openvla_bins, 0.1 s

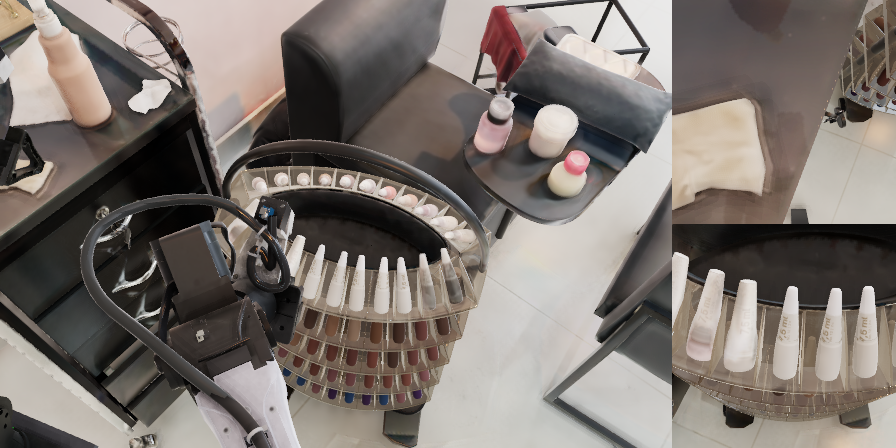R -72 71 693, 22 -16 96, 95 24 -18, 23. L -396 -82 678, 15 12 98, 95 28 -17, 92. Camera 1522, 0 -54 -84

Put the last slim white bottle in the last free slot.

128 128 128 128 128 128 60 128 128 128 128 128 128 255
